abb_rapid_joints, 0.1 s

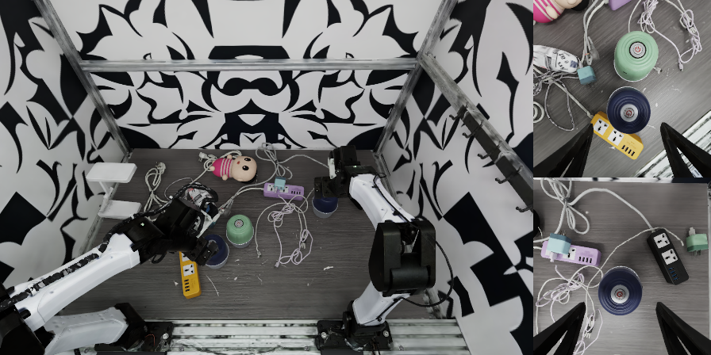R joints 4 95 74 -41 0 1, 410 -283 150, 47 2 -88, 5 -100 0, 90. L joints -39 67 51 -44 0 0, 222 124 149, 36 -29 -88, -63 -78 0, 90. Camera -124 -55 883, 63 -1 -78, -1 -100 1
T_ROB_R: MoveAbsJ [4.0,95.0,74.0,-41.0,0.4,0.5], vmax, fine, tool0;
T_ROB_R: g_MoveTo 89.6;
T_ROB_L: MoveAbsJ [-39.2,67.5,50.6,-44.1,-0.2,0.1], vmax, fine, tool0;
T_ROB_L: g_MoveTo 89.6;

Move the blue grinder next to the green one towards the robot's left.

T_ROB_R: MoveAbsJ [4.1,97.1,71.7,-35.9,0.3,0.3], vmax, fine, tool0;
T_ROB_L: MoveAbsJ [-40.3,70.3,48.7,-38.5,0.0,0.4], vmax, fine, tool0;
